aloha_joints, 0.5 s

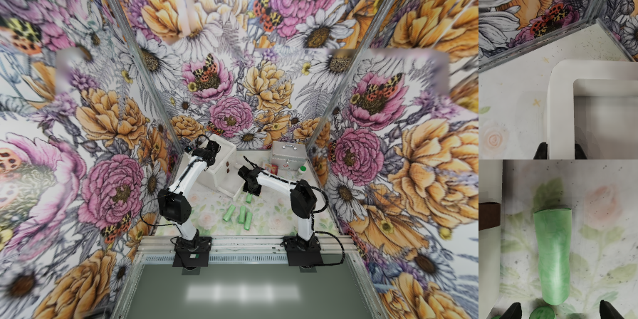R joints 46 113 90 -63 4 66, 279 -33 90, 11 -1 -99, -35 -94 -3, 61. L joints -17 98 97 -69 -44 -71, 388 306 261, 44 59 -68, 85 -51 11, 17. Camera -128 55 901, 65 -1 -76, -1 -100 1
[-0.303, 1.708, 1.686, -1.206, -0.774, -1.241, 0.18, 0.802, 1.975, 1.575, -1.104, 0.075, 1.154, 0.65]

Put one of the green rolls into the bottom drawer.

[-0.303, 1.708, 1.686, -1.206, -0.774, -1.241, 0.03, 0.825, 2.007, 1.604, -1.107, 0.142, 1.149, 0.66]
